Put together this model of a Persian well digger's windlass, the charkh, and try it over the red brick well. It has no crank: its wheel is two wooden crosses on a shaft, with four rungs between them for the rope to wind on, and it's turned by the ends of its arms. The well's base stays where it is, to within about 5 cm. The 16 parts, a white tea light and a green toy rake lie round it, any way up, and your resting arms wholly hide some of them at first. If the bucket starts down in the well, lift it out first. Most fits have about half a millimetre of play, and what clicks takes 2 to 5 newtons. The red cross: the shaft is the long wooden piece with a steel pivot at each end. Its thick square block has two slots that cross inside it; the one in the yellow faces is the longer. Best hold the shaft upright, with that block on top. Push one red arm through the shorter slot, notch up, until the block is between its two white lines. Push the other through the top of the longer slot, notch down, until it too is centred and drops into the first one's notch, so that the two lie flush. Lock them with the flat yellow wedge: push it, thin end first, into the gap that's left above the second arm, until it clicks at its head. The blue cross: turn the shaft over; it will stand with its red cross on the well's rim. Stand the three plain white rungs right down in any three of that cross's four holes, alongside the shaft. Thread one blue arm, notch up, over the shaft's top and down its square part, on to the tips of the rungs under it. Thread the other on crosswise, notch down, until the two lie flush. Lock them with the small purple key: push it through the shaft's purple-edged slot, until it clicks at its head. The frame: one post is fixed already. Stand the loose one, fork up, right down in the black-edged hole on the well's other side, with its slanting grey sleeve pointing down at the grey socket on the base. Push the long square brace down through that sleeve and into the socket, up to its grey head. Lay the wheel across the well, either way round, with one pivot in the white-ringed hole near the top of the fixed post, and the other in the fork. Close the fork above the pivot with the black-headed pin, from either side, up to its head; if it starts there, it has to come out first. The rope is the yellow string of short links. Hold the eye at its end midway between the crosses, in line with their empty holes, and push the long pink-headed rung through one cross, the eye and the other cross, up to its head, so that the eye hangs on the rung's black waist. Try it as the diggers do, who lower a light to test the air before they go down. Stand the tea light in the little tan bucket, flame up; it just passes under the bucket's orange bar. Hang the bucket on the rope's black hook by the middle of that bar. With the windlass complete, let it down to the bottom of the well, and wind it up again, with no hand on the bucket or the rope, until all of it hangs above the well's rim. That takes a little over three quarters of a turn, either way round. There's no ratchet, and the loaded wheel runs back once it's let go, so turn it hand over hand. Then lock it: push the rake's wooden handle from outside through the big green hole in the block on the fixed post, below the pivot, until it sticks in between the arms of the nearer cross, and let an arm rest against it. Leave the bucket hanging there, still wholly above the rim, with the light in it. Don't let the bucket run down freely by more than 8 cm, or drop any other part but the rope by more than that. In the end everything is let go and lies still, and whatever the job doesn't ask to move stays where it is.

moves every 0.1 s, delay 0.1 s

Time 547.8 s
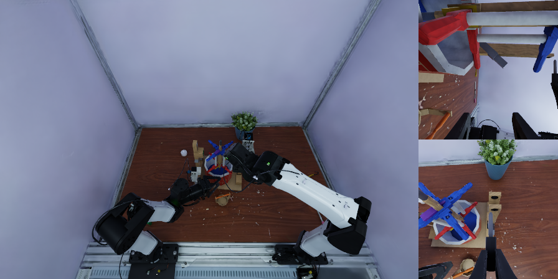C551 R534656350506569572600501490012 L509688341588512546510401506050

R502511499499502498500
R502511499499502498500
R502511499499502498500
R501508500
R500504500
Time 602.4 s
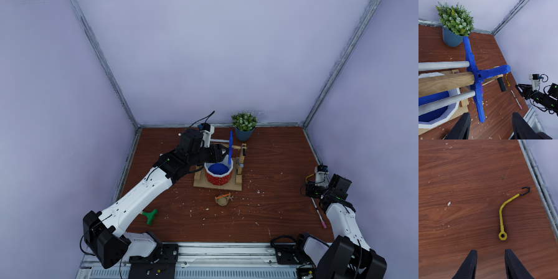C551 R618705343511573568598503481035 L513647355571547552569440459050

R510520498502494498500
R506516499503494499500
R500511501503495500500
R497512502502495501500
R496512503502495502500
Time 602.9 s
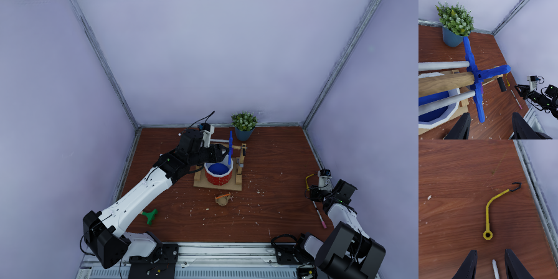C551 R625710341513572568598498482035 L513647355571547552569440459050

R496515502501496503500
R495516501501497503500
R495515501502497503500
R495515501502497503500
R495512501502497503500
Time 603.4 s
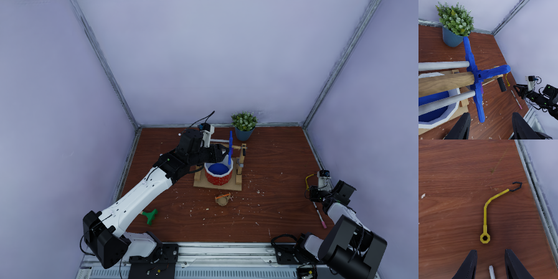C551 R626713342513572569599497484035 L513647355571547552569440459050

R494509501502497503500
R493507501502497503500
R492507499501497504500
R491509498500497504500
R491509498500498504500
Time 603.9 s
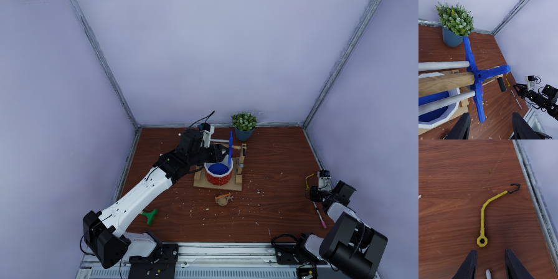C551 R627714343514570570599496484035 L513647355571547552569440459050

R492508498500498504500
R495504500500499503500
R497500501
hold
hold
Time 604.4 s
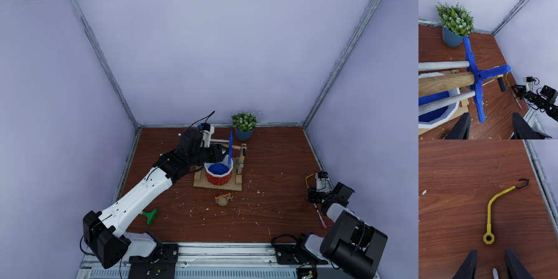C551 R625716342510571570599500486035 L513647355571547552569440459050

hold
R502504507502501499500
R504508512503501498500
R504509511503501498500
R503508510502501498500
R504505509502502497500
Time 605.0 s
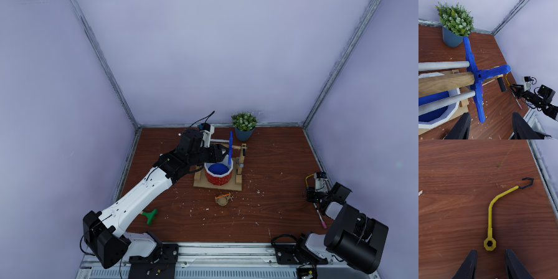C551 R625719344509570571599501486035 L513647355571547552569440459050

R504507508501502498500
R503508505
R503508503499502499500
R502508502
R501509501498501499500
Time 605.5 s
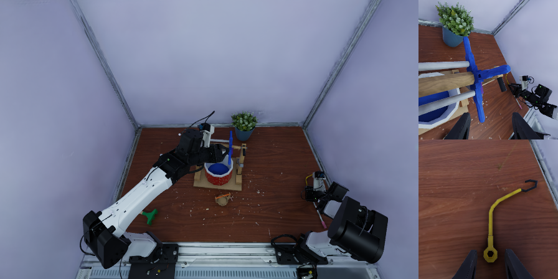C551 R625722347509569571599501486035 L513647355571547552569440459050

R501509501
R501506500
R502504500
R502502499
R501503499
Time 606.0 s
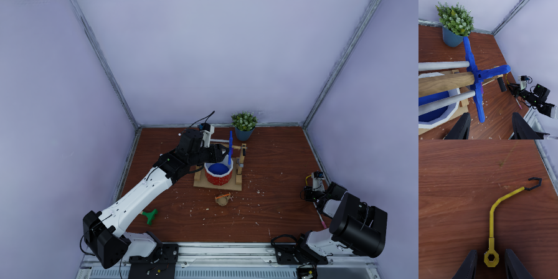C551 R625723347509570571599501487035 L513647355571547552569440459050

R501503498
R501503498
R501503498
R501502499
hold
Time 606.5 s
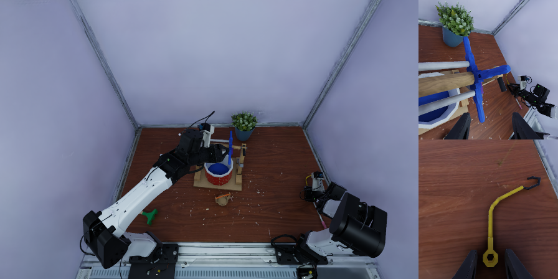C551 R625724347510570571599500486035 L513647355571547552569440459050

hold
hold
hold
R500500500500500501465
R500500500500500501465
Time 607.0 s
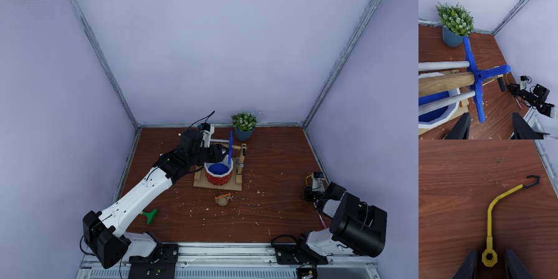C551 R625724347511570570599499485025 L513647355571547552569440459050

R499500500500500501485
R499500500500500500485
R500500500500500500485
R500489500
R500478500
R500466500
R502458502
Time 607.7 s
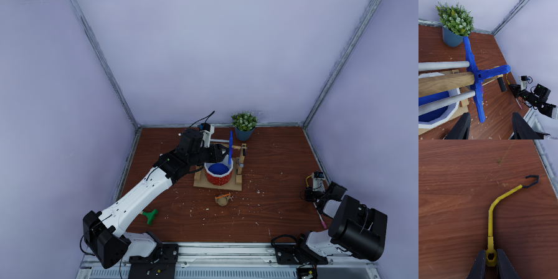C551 R625721347511571570599500485016 L513647355571547552569440459050

R499459500
R496464495496500502490
R495469494496500503490
R496471495497500502490
R497482496497500502490
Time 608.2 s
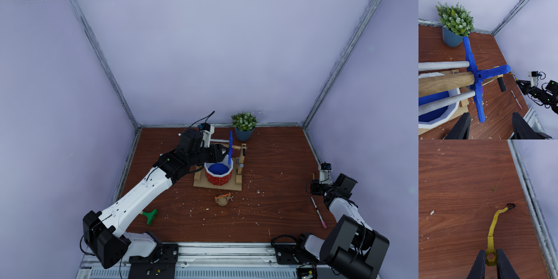C551 R626705348512569572599498485016 L513647355571547552569440459050

R498491496
R498495497
R499494499
R501492501
R502491502
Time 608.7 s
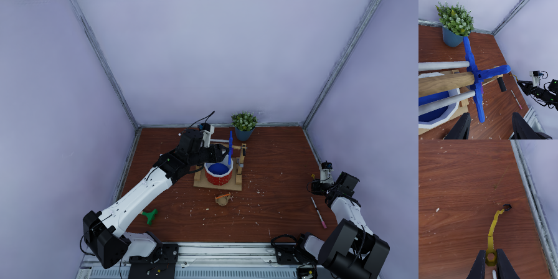C551 R625704347510571569599500485016 L513647355571547552569440459050

R502491502
R501493502
R501496501
hold
hold
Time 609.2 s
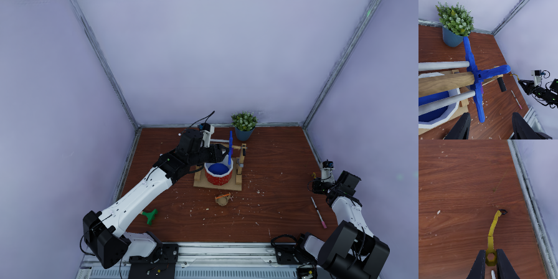C551 R625701347511570570599500485016 L513647355571547552569440459050

hold
R493494499498499502490 L498498495501503500476
R486487497496498505490 L495495489502505501476
R473486493492496509490 L493504480505511500487
R462492488488495513490 L492515472508516500500
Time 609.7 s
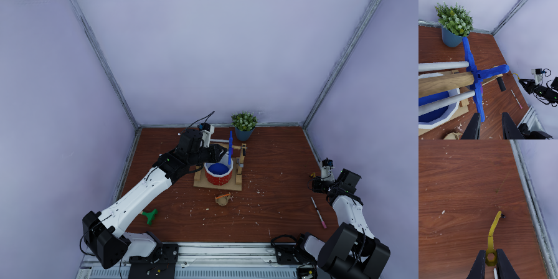C551 R623698348509571569599501487016 L512647354572546551568441457027

R466503486488496513490 L495515476507514499500
R463509481486496515490 L501510480510516497500
R460508479485495516490 L505505482514517495500
R461504482487495514490 L504504482514516494500
R459501481487494515490 L506501482515516493500
